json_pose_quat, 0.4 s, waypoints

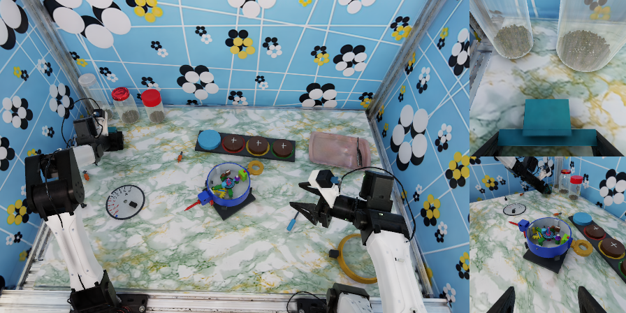R 247 -196 214, 44 83 -34, 88 -47 0, 58. L 568 443 24, 77 7 -64, 9 -100 0, 79. Camera -93 -31 884, 56 1 -83, 2 -100 1
{"right": {"position": [0.247, -0.196, 0.214], "rotation": [0.297, -0.701, -0.421, -0.493], "gripper": 0.058}, "left": {"position": [0.568, 0.443, 0.024], "rotation": [0.019, -0.903, -0.039, -0.426], "gripper": 0.079}}

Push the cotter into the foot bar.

{"right": {"position": [0.248, -0.195, 0.214], "rotation": [0.300, -0.701, -0.420, -0.492], "gripper": 0.057}, "left": {"position": [0.564, 0.435, 0.055], "rotation": [0.019, -0.904, -0.036, -0.425], "gripper": 0.038}}
